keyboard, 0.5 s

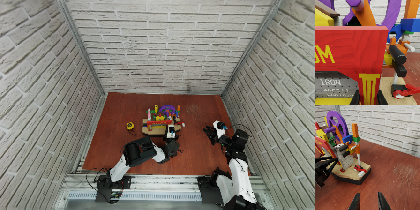R 316 705 370, -62 22 75, 77 0 63, 25. L 91 784 425, -7 1 100, 100 1 7, 21. Camera 915, 1 79 62, 100 -2 0

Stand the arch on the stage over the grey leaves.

L> a2 f15 w1 k1 q1 j1 x21
